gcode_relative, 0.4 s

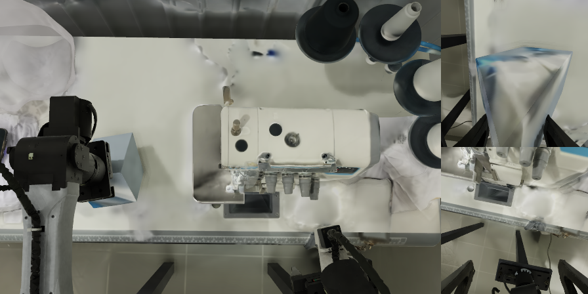R 173 -161 244, 35 8 -93, 21 -98 0, 93. L 335 249 184, -3 -1 -100, 98 18 -3, 58. Camera 286 29 925, 15 -1 -99, 1 -100 2

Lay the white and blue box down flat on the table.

T1 G91 G1 X0.0 Y0.0 Z0.0 A0.0 B0.0 C0.0 S93.1
T2 G91 G1 X-26.8 Y-2.9 Z-4.0 A2.0 B-11.4 C0.1 S55.3
